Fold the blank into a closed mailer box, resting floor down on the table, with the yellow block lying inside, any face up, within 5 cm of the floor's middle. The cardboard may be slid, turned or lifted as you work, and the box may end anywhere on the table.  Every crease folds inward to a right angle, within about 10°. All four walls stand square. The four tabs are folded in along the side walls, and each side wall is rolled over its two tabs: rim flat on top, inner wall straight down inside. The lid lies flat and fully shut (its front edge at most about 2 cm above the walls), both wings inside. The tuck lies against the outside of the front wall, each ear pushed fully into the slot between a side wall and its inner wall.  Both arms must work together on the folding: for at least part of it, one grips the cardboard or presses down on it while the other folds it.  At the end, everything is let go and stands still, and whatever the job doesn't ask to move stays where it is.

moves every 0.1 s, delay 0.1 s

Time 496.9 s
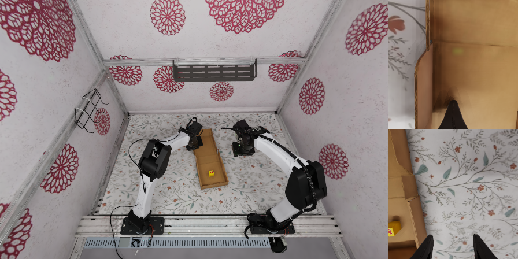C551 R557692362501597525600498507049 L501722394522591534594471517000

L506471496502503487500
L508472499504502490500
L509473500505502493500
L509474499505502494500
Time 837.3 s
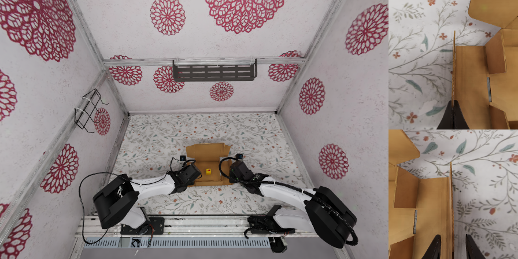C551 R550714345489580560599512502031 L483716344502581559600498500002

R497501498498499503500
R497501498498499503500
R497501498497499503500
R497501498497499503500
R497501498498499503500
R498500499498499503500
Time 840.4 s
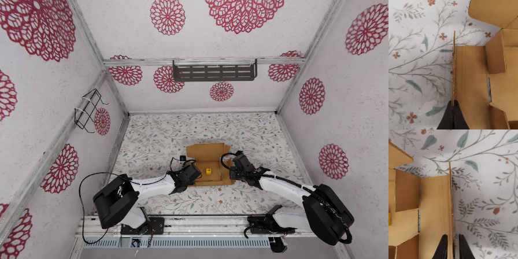C551 R550714346484586549598519500014 L483716344502580559600498500002

R500502496499497499495
R500502497499497499495
R500501497499498499495
R500501498
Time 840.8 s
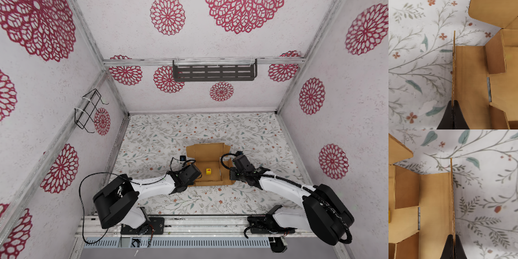C551 R549714345483586548598519501002 L483716344502580559600498500002

R500501498
R500501498
R500501498
R499502498500499497506
R499502498500499494500
R498502498500499491500
R499502498500500489500
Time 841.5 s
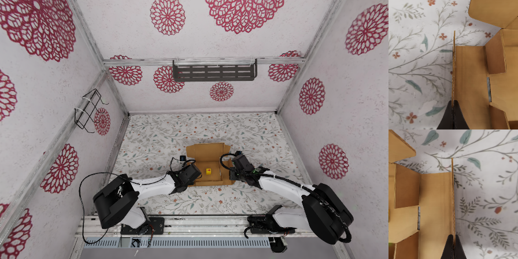C551 R549715345485587548599516502002 L483716344502580559600497500002

R499501498500500489500
R499501498500501489500
R499499498500501489500
R499498497500501490500
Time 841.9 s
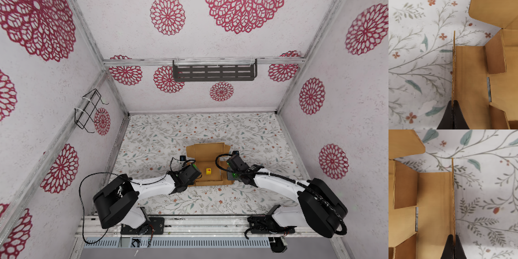C551 R548715346494588548600505503002 L483716344502580559600497501002

R500497497500501491500
R500497497500501491500
R499497497500501491500
R499497497500501491500
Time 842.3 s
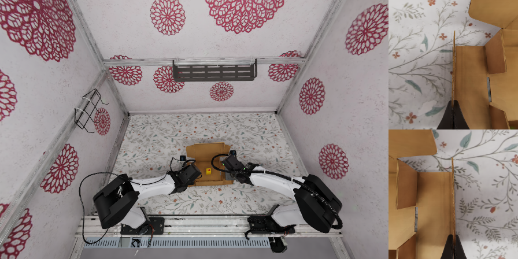C551 R548713346503588548600495503002 L483716344502580559600497501002

R499497497500501491500
R499497497500501492500
R499498497500501492500
R499498497500501492500
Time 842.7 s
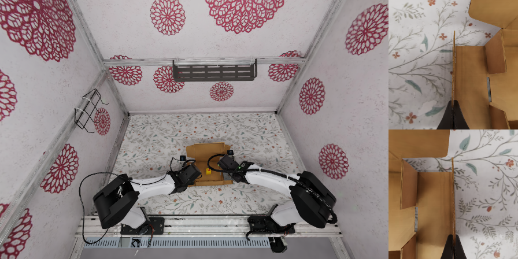C551 R547712346510587548599487503002 L483716344502580559600497501002

R499498497501501491500
R499497497501501491500
R499497497501501491500
R499497497501501492500
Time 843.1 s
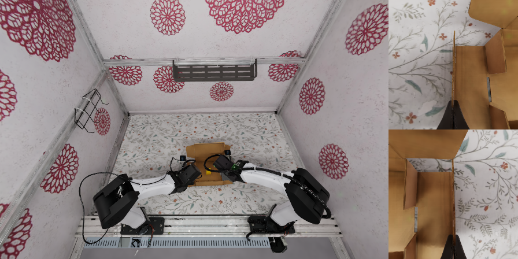C551 R546711346518586548598478503002 L483716344502580559600497500002

R499497497501501492500
R499497497501501491500
R499498498501501493500
R500499498500501496500
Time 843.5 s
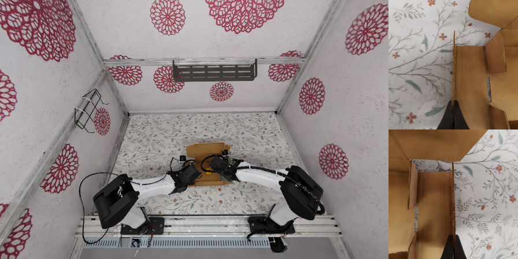C551 R545710345524584549595470503002 L483716344502580559600497500002

R501500498
R501500498
R501500498
R501500498
R501500498
hold
